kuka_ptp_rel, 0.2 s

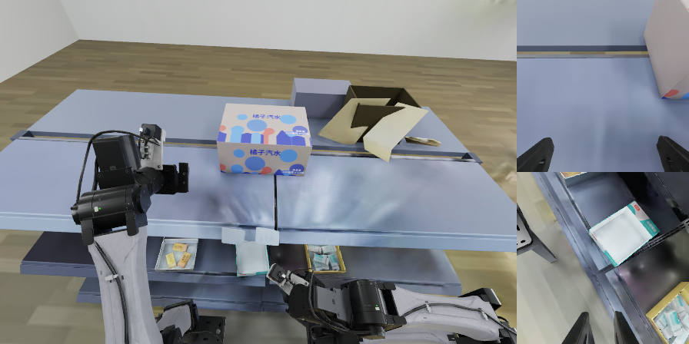R joints 87 43 48 -61 26 17, 80 -43 202, 46 46 -76, 84 -51 20, 24. L joints 18 65 101 -69 15 9, 272 273 432, 84 0 -54, 0 -100 0, 92. Camera -108 47 844, 69 0 -73, 4 -100 3

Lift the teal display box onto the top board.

R: PTP_REL {A1 -1.38, A2 4.76, A3 -9.07, A4 11.75, A5 5.61, A6 6.22}
R: GRIP(23.1)
